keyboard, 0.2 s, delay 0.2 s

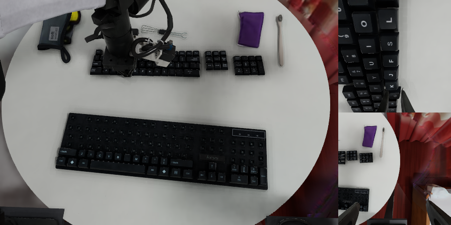R 349 240 243, -1 89 46, 100 3 -4, 92. L -110 515 350, -1 100 -2, -5 -2 -100, 16. Camera 535, -2 91 42, 100 2 0

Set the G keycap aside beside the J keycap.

L> d2 r14 i1 l1 x3
